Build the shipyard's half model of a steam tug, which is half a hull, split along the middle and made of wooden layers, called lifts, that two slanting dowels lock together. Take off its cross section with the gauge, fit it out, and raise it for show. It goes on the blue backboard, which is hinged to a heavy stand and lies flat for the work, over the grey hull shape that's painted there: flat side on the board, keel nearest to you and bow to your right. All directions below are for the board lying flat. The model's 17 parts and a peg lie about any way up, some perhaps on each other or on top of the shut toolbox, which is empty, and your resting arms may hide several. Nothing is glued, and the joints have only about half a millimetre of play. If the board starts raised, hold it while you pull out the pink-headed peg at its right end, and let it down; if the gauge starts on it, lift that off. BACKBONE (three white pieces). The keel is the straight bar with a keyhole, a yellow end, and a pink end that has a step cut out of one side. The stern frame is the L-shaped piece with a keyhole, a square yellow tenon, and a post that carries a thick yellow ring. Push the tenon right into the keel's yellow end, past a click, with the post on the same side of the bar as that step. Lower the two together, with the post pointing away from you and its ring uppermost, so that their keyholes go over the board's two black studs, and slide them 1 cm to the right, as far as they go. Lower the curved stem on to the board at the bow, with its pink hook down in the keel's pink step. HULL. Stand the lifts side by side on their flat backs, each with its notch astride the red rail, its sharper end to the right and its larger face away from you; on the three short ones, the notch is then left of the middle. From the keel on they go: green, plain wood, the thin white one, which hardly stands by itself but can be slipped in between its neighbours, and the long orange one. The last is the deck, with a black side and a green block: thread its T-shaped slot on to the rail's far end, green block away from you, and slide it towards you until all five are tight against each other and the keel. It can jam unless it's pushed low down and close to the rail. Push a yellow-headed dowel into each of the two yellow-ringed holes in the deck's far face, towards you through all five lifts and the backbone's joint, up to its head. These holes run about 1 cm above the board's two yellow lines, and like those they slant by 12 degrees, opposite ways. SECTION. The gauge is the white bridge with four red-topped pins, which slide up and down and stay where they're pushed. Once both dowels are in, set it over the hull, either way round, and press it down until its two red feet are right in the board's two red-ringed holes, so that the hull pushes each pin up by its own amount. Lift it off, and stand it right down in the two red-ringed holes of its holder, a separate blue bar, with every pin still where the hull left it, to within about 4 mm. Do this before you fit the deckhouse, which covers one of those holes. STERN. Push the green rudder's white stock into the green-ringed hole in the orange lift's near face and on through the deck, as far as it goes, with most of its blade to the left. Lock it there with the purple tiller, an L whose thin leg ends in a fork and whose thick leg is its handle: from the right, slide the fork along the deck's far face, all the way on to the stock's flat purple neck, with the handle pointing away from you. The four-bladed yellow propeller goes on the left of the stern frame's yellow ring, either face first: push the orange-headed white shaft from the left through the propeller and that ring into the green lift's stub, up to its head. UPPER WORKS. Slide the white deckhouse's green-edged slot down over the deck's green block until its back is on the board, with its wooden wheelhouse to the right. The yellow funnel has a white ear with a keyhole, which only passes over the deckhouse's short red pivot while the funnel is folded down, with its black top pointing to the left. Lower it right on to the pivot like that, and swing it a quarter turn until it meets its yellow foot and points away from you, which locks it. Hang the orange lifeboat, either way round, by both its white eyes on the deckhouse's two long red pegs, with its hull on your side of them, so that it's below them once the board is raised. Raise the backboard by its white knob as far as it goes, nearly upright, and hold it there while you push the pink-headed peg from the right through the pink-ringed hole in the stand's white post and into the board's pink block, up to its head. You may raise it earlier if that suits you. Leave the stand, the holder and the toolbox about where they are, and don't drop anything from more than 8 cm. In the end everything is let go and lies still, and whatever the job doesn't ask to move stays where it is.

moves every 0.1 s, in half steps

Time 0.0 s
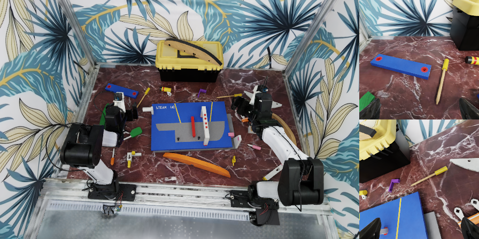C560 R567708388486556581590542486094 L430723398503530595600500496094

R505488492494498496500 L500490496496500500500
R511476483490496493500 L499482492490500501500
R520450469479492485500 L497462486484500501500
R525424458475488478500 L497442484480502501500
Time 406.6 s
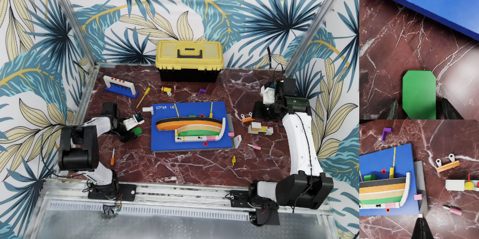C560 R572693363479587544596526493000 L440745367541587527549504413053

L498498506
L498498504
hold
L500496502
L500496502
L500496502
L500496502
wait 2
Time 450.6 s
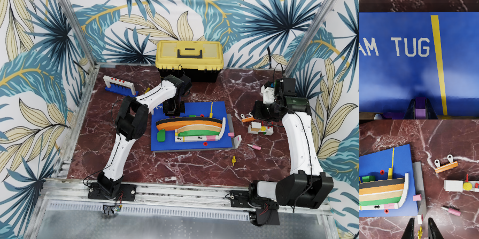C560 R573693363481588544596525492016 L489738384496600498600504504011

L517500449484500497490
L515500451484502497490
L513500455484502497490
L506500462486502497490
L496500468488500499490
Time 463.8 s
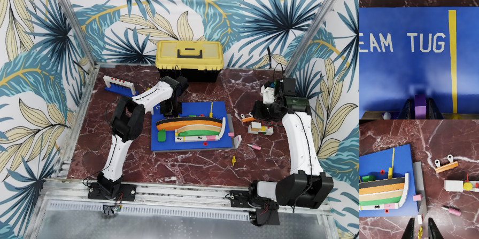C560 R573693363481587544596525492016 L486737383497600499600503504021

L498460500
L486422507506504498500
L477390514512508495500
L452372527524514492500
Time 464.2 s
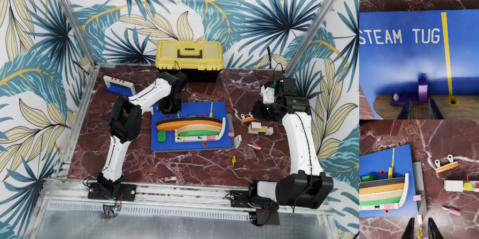C560 R573693363481587544596525492016 L484728384499600502600501501021

L426370541534520492500
L393410555545528489500
L376454566553536491500
L371490581561542488500
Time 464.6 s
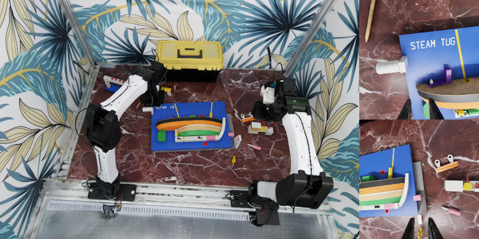C560 R573693363481587544596525492016 L465714387506598519600496491021

L384494604571548485500
L403510612575552481500
L417522616577554481500
L447544604567548484500
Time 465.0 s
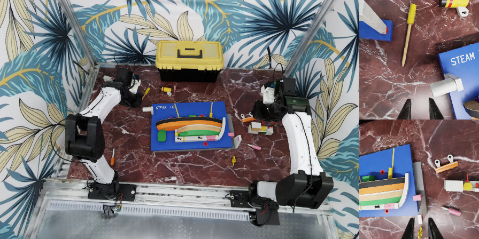C560 R573693363481587544596525492016 L443721395518590540596492474021

L472556592559540488500
L495546580550532491500
L501544572542526491500
L500532562532518492500
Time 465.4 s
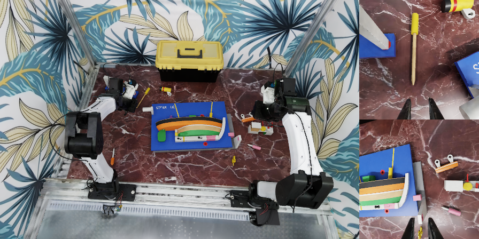C560 R573693363481587544596525492016 L440732401528581551592493461021

L497520550526512494500
L501506542520508497500
L504502536516508497500
L504504530512506497500
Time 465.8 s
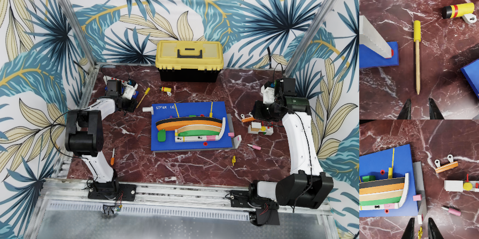C560 R573693363481587544596525492016 L439732404530578555590495457021

L504506524508504497500
L501508522508502495500
L501508522506502496500
L501506518506502498500
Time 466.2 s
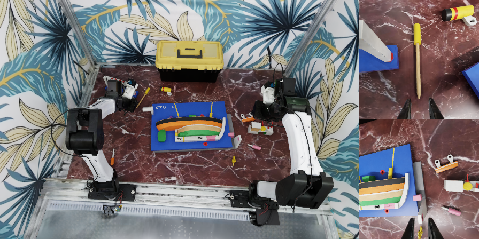C560 R573693363481587544596525492016 L440734405532576556590495456021

L501502512
L501494510
L500494506
hold
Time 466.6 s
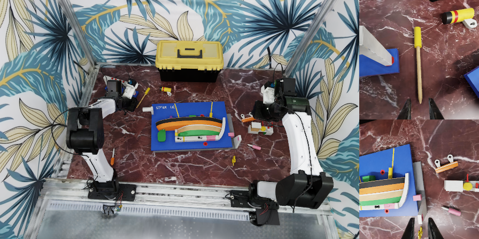C560 R573693363481587544596525492016 L440734407532575558590496456021

hold
hold
L505512514
L512524525496500500500
L512522525
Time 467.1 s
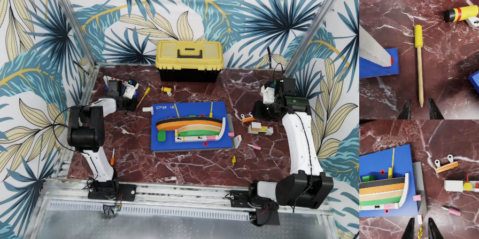C560 R573693363481587544596525492016 L440737408532576556589495456021

L514516529
L514508529
L516506529
L518510525
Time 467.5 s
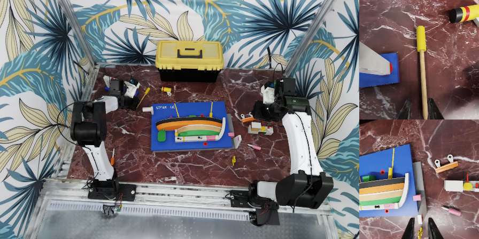C560 R573693363481587544596525492016 L441740412533576556589495455021

L515510519
L513508521
L511502517
L511502517
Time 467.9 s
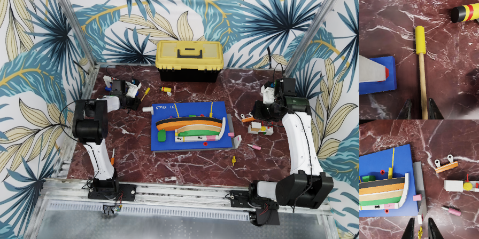C560 R573693363481587544596525492016 L442742413533576556589494455021

L513502517
L513508517
L511506515
L509502511
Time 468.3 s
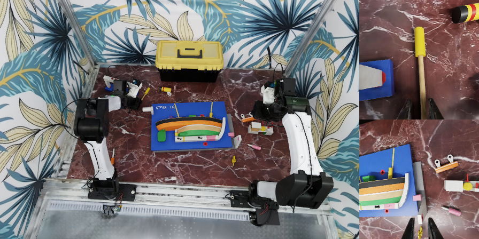C560 R573693363481587544596525492016 L443744414533576556589494455021

L507496510
L507494510
L507494510
L507496508
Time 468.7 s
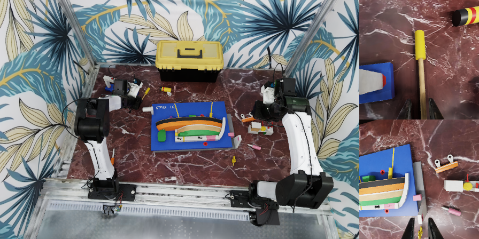C560 R573693363481587544596525492016 L443743415533576557589495455021

L504500504
hold
L500504498
hold
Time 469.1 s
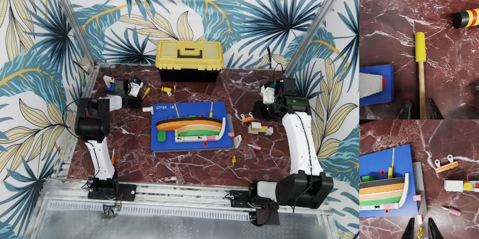C560 R573693363481587544596525492016 L443743416532576557590495456021

hold
L500504498
L500506498
L500508498
L500512498
L500512498
L500514496
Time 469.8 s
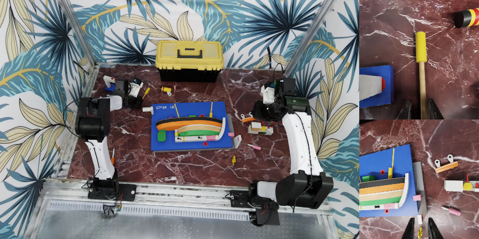C560 R573693363481587544596525492016 L443744416532576557590495456021

L500514496
L500514494
L500512494
L499510492
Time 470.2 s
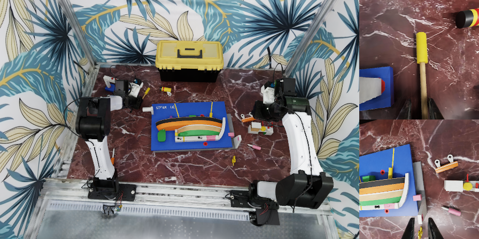C560 R573693363481587544596525492016 L444745417532575558590496456021

L499510490
L499510490
L499510490
L499510490
L499508492
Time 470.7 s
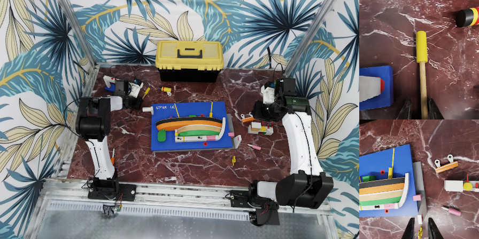C560 R573693363481587544596525492016 L444745417532575558590496456021

L499506492
L499506492
L499506492
L499506492
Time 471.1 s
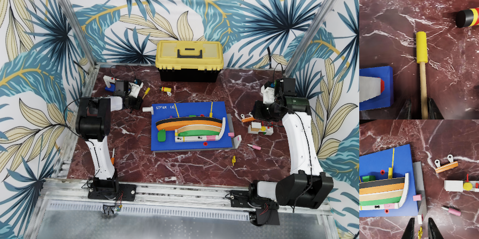C560 R573693363481587544596525492016 L444745417532575558590496456021

L499506492
L499506492
L499506492
L500500500500500500500
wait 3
L500500500500500500479
L500500500500500500479
L500500500500500500493
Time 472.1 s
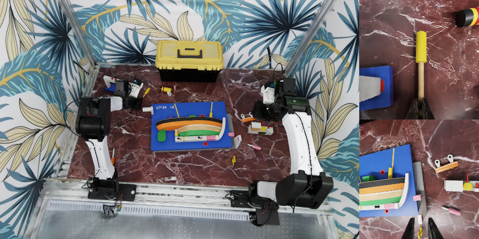C560 R573693363481587544596525492016 L444745417532575558590496456006

L500500500500500500494
L500500500500500500494
L500500500500500500494
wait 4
L498486496
L493472490
L486462467
L478454445
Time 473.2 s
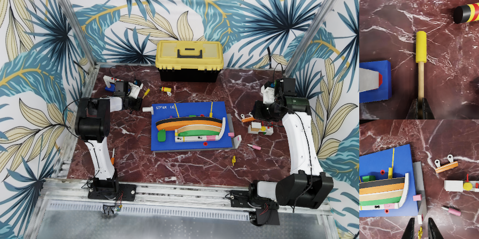C560 R573693363481587544596525492016 L443744413532576556590495456006

L464456414504498502494
L452460401508496503494
L445464391514496505494
L445464397516498505494
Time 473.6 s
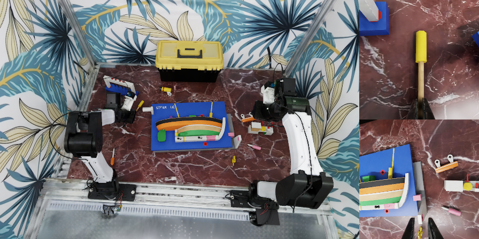C560 R573693363481587544596525492016 L436744391529579554591494459006

L450464413518500505494
L457464427520502505494
L466466446520502505494
L473468458518504505494
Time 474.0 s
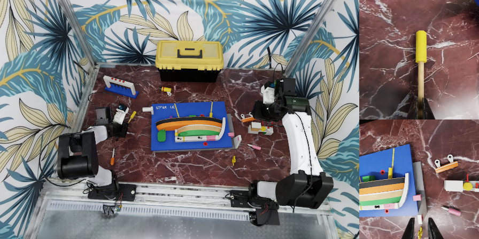C560 R573693363481587544596525492015 L429743375526579556592497462006

L483470479516504503494
L487470491514504503494
L494472504514504501494
L497472512514504501494
